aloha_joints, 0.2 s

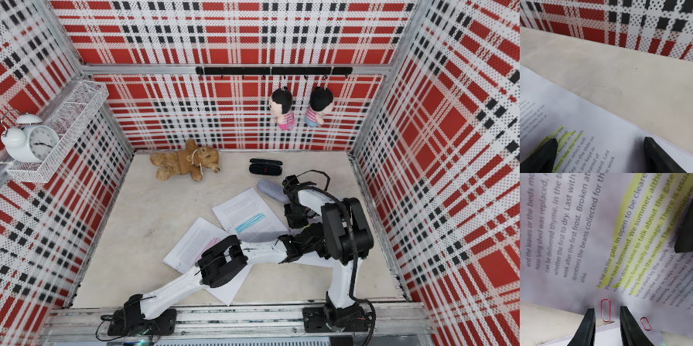R joints 16 111 72 -50 0 93, 333 -206 15, 1 1 -100, -97 -22 -1, 24. L joints -68 159 122 12 -1 1, 275 -359 13, 35 -83 -43, -92 -38 0, 80. Camera -112 -52 899, 63 -2 -78, -2 -100 1
[-1.182, 2.769, 2.136, 0.202, -0.010, 0.012, 0.87, 0.278, 1.933, 1.258, -0.872, -0.001, 1.629, 0.26]

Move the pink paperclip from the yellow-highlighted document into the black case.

[-1.182, 2.779, 2.135, 0.174, -0.009, 0.010, 0.87, 0.276, 1.938, 1.255, -0.864, 0.003, 1.629, 0.27]
